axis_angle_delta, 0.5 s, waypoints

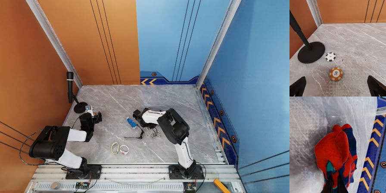R 334 -166 48, 47 -60 -65, 28 -60 75, 8. L 370 339 84, 88 28 -38, 25 -96 -12, 99. Camera -134 -72 876, 65 1 -76, 0 -100 -1

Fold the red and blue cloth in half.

right position: -1.1 2.1 0.6; rotation: 0.60 0.80 0.04 1.1; gripper: 2.4
left position: 0.0 0.0 0.0
